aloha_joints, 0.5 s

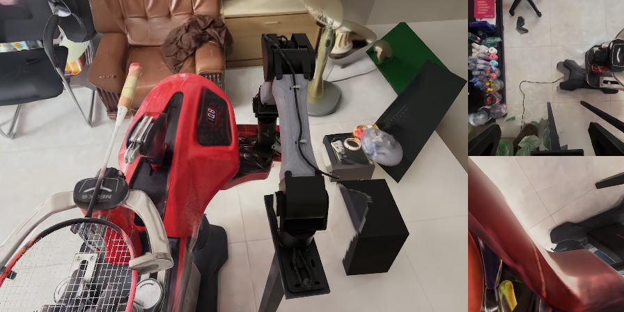R joints -95 157 86 -20 5 117, -44 -619 705, -9 3 -100, 53 85 -2, 26. L joints 12 77 98 -85 7 12, 272 270 1240, 44 -2 -90, -3 -100 1, 92. Camera 148 -2 1508, -8 -62 -78, -99 12 0
[0.210, 1.340, 1.715, -1.487, 0.128, 0.208, 1.00, -1.655, 2.734, 1.501, -0.346, 0.094, 2.037, 0.28]

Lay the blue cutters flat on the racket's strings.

[0.210, 1.340, 1.715, -1.487, 0.128, 0.208, 1.00, -1.654, 2.749, 1.511, -0.330, 0.100, 2.040, 0.28]
